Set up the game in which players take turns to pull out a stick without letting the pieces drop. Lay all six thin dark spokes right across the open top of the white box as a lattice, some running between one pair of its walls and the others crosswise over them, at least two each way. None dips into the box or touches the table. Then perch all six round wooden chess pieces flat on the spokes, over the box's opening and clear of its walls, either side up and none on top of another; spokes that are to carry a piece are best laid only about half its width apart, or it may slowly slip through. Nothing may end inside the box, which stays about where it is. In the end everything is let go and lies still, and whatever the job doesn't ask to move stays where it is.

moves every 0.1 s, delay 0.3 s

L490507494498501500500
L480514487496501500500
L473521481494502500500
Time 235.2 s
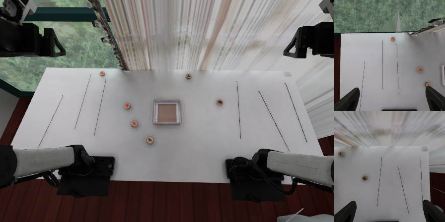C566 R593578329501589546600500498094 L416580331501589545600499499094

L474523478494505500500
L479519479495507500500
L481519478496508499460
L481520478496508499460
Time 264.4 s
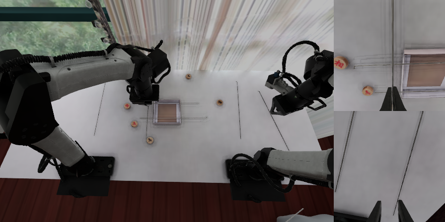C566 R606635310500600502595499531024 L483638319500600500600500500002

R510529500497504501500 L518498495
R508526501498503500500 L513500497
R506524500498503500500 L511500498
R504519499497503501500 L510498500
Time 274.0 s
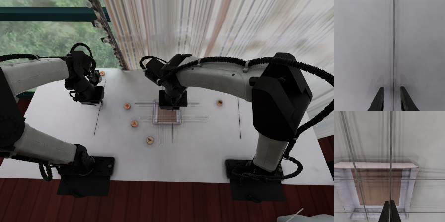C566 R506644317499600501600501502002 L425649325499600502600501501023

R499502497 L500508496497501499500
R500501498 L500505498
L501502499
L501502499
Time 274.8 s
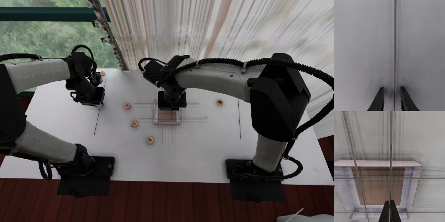C566 R505644316499600501600501502002 L425651324499600501600501500024

R500503501500500500509 L500502498
R500502501500500500506 L500493498
L500485499
R500486501 L500476499
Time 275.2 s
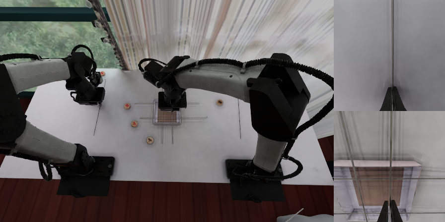C566 R506645316500600501600500502008 L425651325500600501600500500002

R500471501 L501467499
R513465502500501500500 L509459499
R526461503 L518452499
R529467500 L517458498
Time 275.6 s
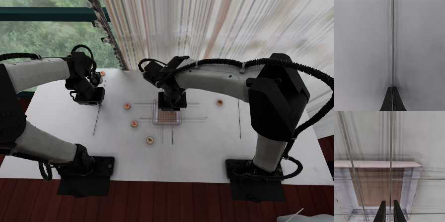C566 R505645316500600501600500502011 L425650324500600499600500500002

R538471501501502501513 L524466496
R545479500500501500513 L528474493501497500498
R552485499499500499508 L536475493502496500498
R536485502 L527476497503496499498
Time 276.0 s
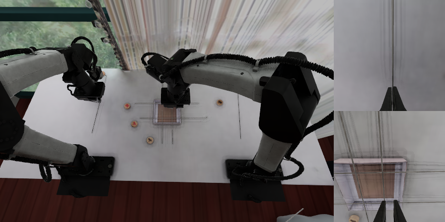C566 R509639317500600501600500500014 L429642324500600499600500498002

R535485502501498501500 L526477499504494499498
R537486501501498502500 L529479498504494499498
R546487500 L537480497504495499498
R534485504502499503500 L530481499504496499498
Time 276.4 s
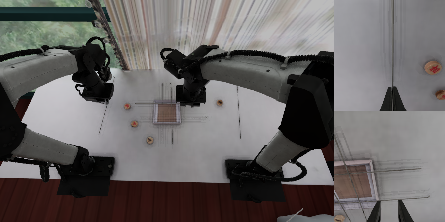C566 R522638318501600500600499496024 L438641322500600497600500496002

R531485505503497503500 L528482499504495499498
R533487504503497503500 L530483499503494499498
R541489503502497503500 L537484498503495499498
R532488505503498503500 L529486499502495499498
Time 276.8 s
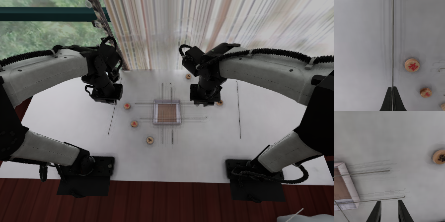C566 R535637318502600498600498493024 L447640321499600498600500496002

R530488505504497503500 L528489498501494500498
R532489504503496503500 L530490497500494500498
R541490504503497503500 L537489497501495499498
R532489505504498503500 L529488497501496499498
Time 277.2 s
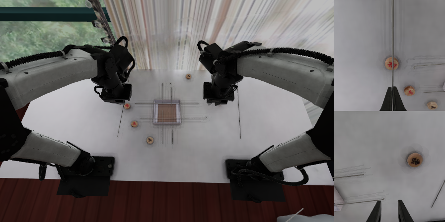C566 R547637319502600498600497491024 L456638320500600500600500497002

R530490503504497503500 L528488497501495499498
R532491504504496503500 L531488497501495499498
R539491504503497502500 L539489496501496499498
R530491505504497502500 L530489496500496500498
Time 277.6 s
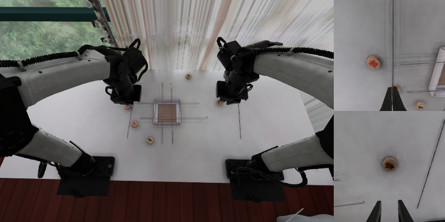C566 R558636320502600497599498488024 L465638319500600500600500498002

R527498504504496502500 L531490495500495500498
R529505503504495502500 L534490494500495500498
R528506504504496502500 L534490493500496500498
R523511507505497502500 L534492493501496500498
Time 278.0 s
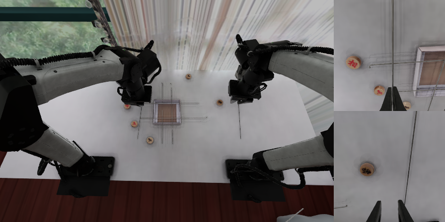C566 R569637321502600497599498486024 L475638318500600500600500498002

R513514508506496502500 L529494495500495500498
R509516507505496502500 L524495495500496500498
R506515507504497502500 L519498496500496500498
R503514508504498502500 L514499497501496500498
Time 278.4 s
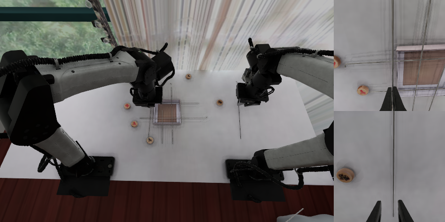C566 R577641321501600496599498485024 L484639317500600500600500498002

R501512508504498501500 L514499499501497499498
R501508507503498501500 L513497501502498498498
R501506507503498501500 L512497502503498497498
R501506506503498501500 L511498502503498497498
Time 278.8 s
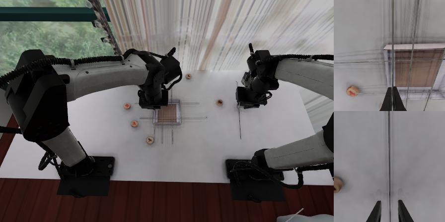C566 R579647321501600497599499487024 L489642315498600499600502500002

R501507504502498501500 L510500501502498498498
R501505503502498501500 L508501500
R501505504502498501500 L506503499
R501505504503498501500 L506503498
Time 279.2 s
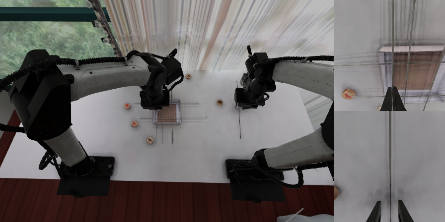C566 R579650321501600498599499487024 L490643316500600499600500500002

R501503503502498501500 L505501498
R501502502 L504500497
R501502501 L504499497
R501502501 L504498497
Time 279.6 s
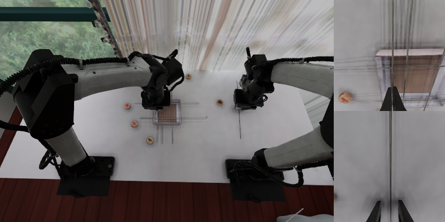C566 R579652321501600498599499487024 L491644316500600500600500501002

R501502501 L504498497
R501502501 L504498497
R501502501 L503498497
R501502501 L502498499
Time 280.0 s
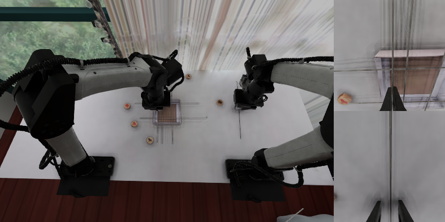C566 R579652321501600498599499487024 L491645316500600500600500501002

R501502501 L501498500
R501502501 L501498501
R501502501 L501498501
R501502501 L501498501
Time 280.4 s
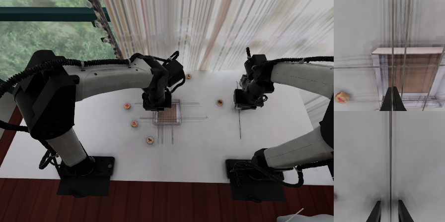C566 R579652321501600498599499487024 L492645315500600500600500502002

R501502501 L501498501
R501502501 L501498501
R501502501 L501498501
R501502501 L501498501
R501502501 L501498501
R501502501 L501498501
R501502501
R501502501
R501502501
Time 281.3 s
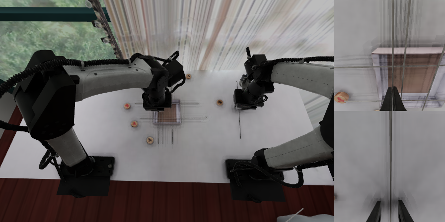C566 R579652321501600498599499487024 L492645316500600500600500502002

R501502501
R501502501
R501502501
R501502501
R501502501501498501476 L499501499500500500514
R501502501501498501476 L498503499500500500508
R502502501501498501491 L499503500500500500505
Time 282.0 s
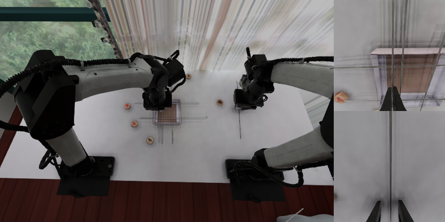C566 R579652321501600498599499487024 L493644316501600500600499502002

R503502499 L499502500
R503493499 L499490500
R502485499 L499477500
R501475500 L493469497500502500500
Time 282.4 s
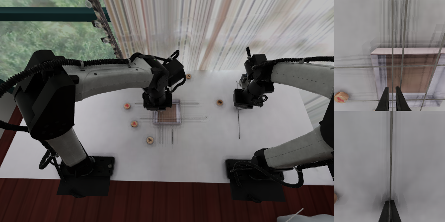C566 R579652322500600499599500487002 L493644316501600500600499502010

R500466501 L486467493500504500500
R490455500501498500499 L473474486500507500538
R480449501502498500499 L466477483501509499538
R481457498 L470486485501507500520
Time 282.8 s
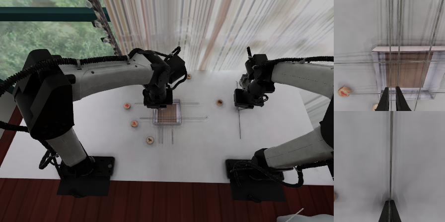C566 R579651322500600498599500488002 L493640316500600500600500502010

R471468494500499501499 L470494487500507501500
R466476491 L473498490500507501500
R457477492500501501499 L469500488500507500500
R468478496 L477497492501505499500
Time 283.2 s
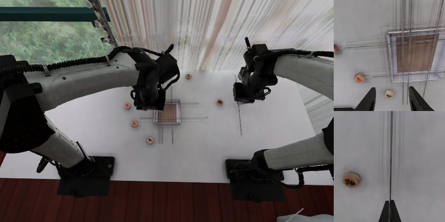C566 R575642323501600500600499492002 L487634311501600500600499495047

R469480497502504502499 L479497493501505498500
R466483497501504502499 L479499492501506499500
R457484497501503502499 L473502489501507499500
R464485498 L479500492501506498500
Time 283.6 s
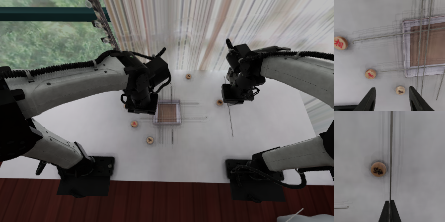C566 R563640321501600499600499497002 L480634308499600499599501490047

R466489497499503501499 L481503494502506498500
R464489496499504501499 L482508495502506498500
R456489496499503501499 L479513492502506498500
R465489495 L485509496503505497500
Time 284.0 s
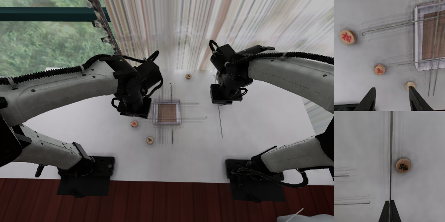C566 R552638320500600501600500499002 L474634305498600498599501485047

R466489496499503501499 L492510501504505496500
R464489496499503501499 L496514503504505496500
R456488496 L495520503503505496500
R465489495 L496516503503503496500
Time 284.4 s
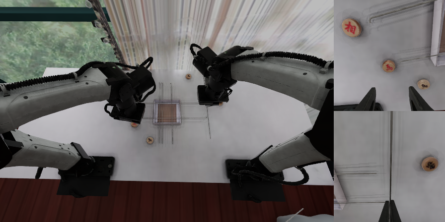C566 R540638318501600500600499501002 L468638301497600497598503480047

R467489494499503501499 L499515505504502496500
R465489494498503501499 L501515505504502496500
R463489495 L500516504503501496500
R461491493498501500499 L500517504503501497500
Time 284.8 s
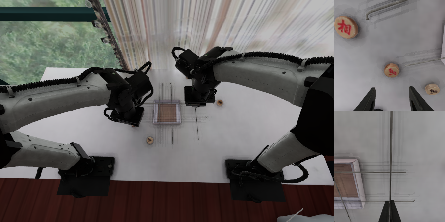C566 R528638318500600501600500503002 L466642300497600497597502477047

R468492492 L500516504502501497500
R474493493498502500499 L500515504
R480496493498502500499 L499514503
R485497494498503500499 L499513502
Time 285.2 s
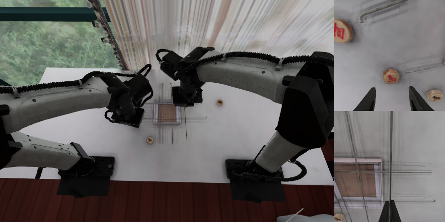C566 R517639317500600501600500504002 L467646301499600499597501476047

R486498495498503500499 L498512502
R489495497498502501499 L498511501
R491495498 L498509501
R493496498 L497508501
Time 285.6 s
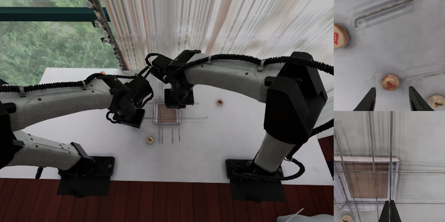C566 R511641316501600500600499504002 L467648301499600499597500476047

R493498498 L497507500
R493498498 L497507500
R493501498 L498506500
R494503498 L500503501
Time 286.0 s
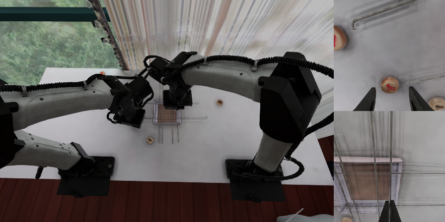C566 R510642316502600500600498504002 L467648302500600500597500476047

R494503497
R495501497
R495499496
R495498496
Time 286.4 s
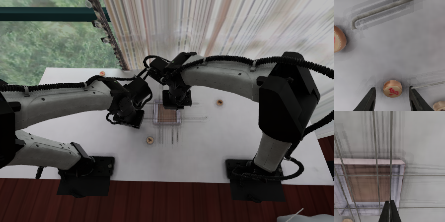C566 R510643316501600500600499504002 L466650302500600500597500476047

R496498496
R496498496
R496498496
R496498497
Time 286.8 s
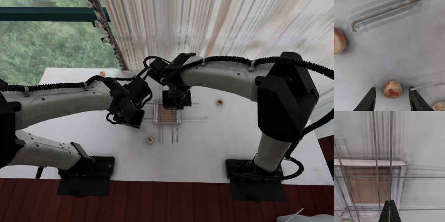C566 R510643316501600500600499504002 L466650302500600500597500475047

R497498498
R498498499
R499498500
hold
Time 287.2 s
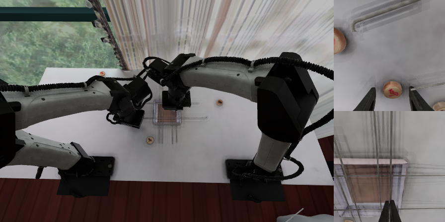C566 R509643316501600500600499502002 L466650302500600500597500475047

hold
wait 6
R500501501 L500500499500500501469
R500504500 L500500499500500500469
R501505500 L500500499500500500484
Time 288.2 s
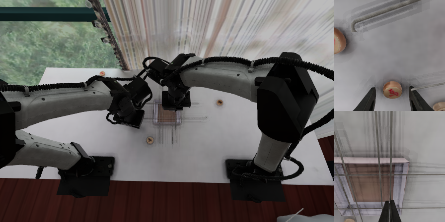C566 R509643315500600499600500502002 L466650302500600500597500475047

R501506500 L500500499500500500494
R501507500500500499514 L500500499500500500494
R501507500500500499509 L500500500500500500494
R501507500500500500506 L500491499500500500504
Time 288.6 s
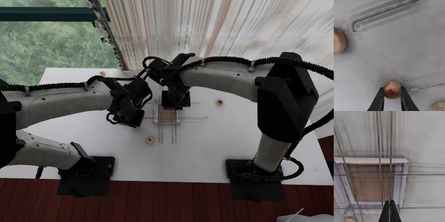C566 R509643315500600499600500502002 L466650302500600500597500475023

R500506500 L500483499
R500491500 L500475500
R501476500 L501467502
R514470503 L509461506503498498500
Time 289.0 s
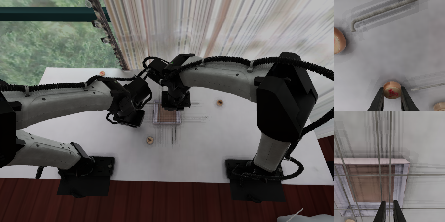C566 R509644315500600499600500502011 L466650302500600500597500475024

R528467506 L512460506503496497500
R530473502 L510469504502495498500
R539477504500499499537 L514475502502494499500
R545485502500498498537 L519479502502493499500
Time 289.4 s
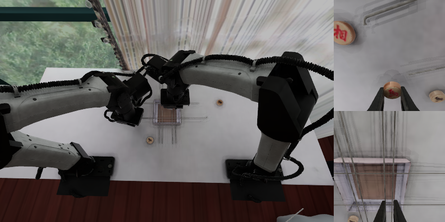C566 R508641316499600500600501502011 L466644302498600498597501476024

R553490502499497498521 L526480505502492498500
R541491502500497498500 L520485506501493499500
R539490503501497499500 L519491505500493500500
R540491503501496499500 L521492504500493500500
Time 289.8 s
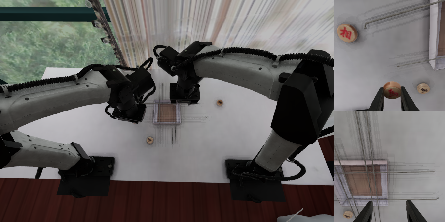C566 R518636319499600499600501500047 L470639302499600499598501480024

R548492504501496499500 L527491505501492499500
R538491505502497500500 L522491506502493498500
R537492506502496500500 L522492506502493499500
R538494506502495500500 L524493506501492499500
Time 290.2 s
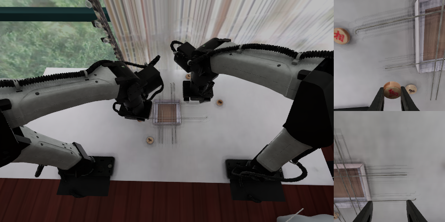C566 R527636321500600498600500499047 L475638303499600499599501485024

R545495507502495500500 L530494507501492499500
R535494506502496500500 L523494505501493498500
R532499506503495500500 L523495505501492499500
R533505506503494500500 L527496506501491499500
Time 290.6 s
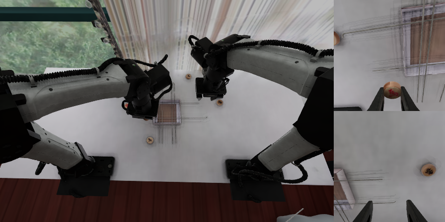C566 R541636324500600497600500498047 L482637305499600499600501491024

R531507505504495500500 L528496506501492498500
R528512507505497501500 L524501505501494498500
R518513507506496501500 L518502504501495498500
R512513507506496501500 L518503505502496498500
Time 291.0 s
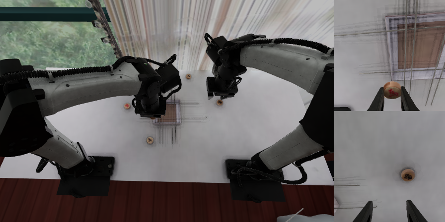C566 R551638326501600495600499499047 L488638306499600499600501497024

R508512508506496501500 L517503506502497497500
R506512507505497500500 L516502506503498496500
R505512505504497500500 L515501507503499496500
R505510503503498500500 L513500506503499496500
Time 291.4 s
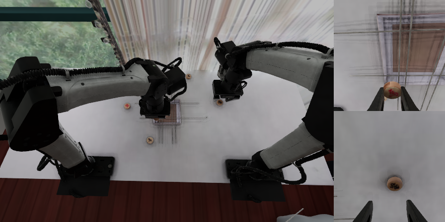C566 R557643327500600496600500500047 L490641306496600497600504501024

R505511502 L512502505503499496500
R505512501 L511502504502499497500
R505513501 L510504503502499497500
R505510500 L508504502
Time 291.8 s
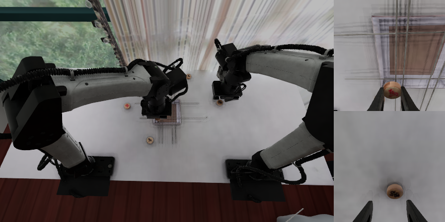C566 R557646328499600499600501501047 L492642306498600498600502501024

R505510501 L507503502
R505510500 L507503501
R505509499 L506502501
R506507499 L506502501
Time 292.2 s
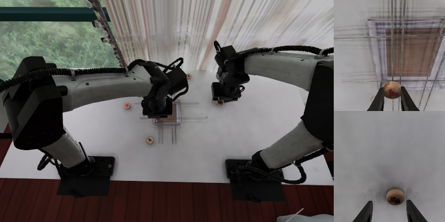C566 R557648328499600500600501501047 L493642307499600499600501501024

R506505500 L506502501
R506504499 L505502501
R505504499 L504501501
R505504498 L503500501
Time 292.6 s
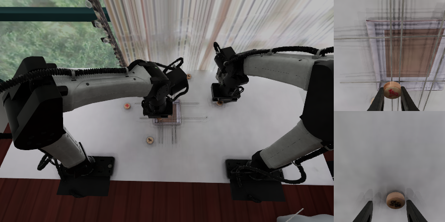C566 R557650328499600500600501501047 L493642307500600500600500502024

R505503499
R503502499
R502501501
hold
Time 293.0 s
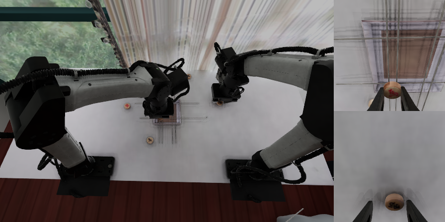C566 R558650328499600500600501502047 L494643307500600500600500502024

hold
hold
hold
hold
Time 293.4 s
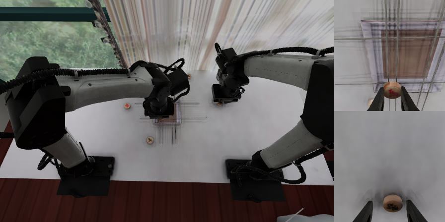C566 R558651328499600500600501502047 L494643307500600500600500502024

R500500499500500499470 L500500500
R500500500500500500470 L500501500
R500500499500500500483 L500501500500500500525
R499500499500500500494 L500501500500500500525
